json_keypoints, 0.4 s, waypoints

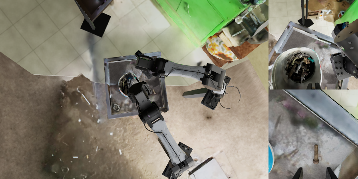R 398 -148 54, 19 -5 -98, -30 -95 -1, 35. L 416 -25 232, 48 -40 -78, -52 -85 11, 6. Camera 377 57 1426, 3 -5 -100, -87 -49 0
{"right": {"points": [375.8, -141.5, 171.4, 406.7, -121.6, 54.0, 390.1, -173.8, 53.5]}, "left": {"points": [358.6, 22.3, 326.2, 409.5, -36.6, 233.9, 423.2, -14.2, 231.0]}}

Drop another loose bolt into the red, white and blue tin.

{"right": {"points": [375.6, -142.4, 171.0, 406.2, -122.7, 53.4, 389.3, -175.3, 53.2]}, "left": {"points": [393.6, 34.0, 314.1, 430.9, -17.3, 211.8, 442.3, -1.0, 209.7]}}
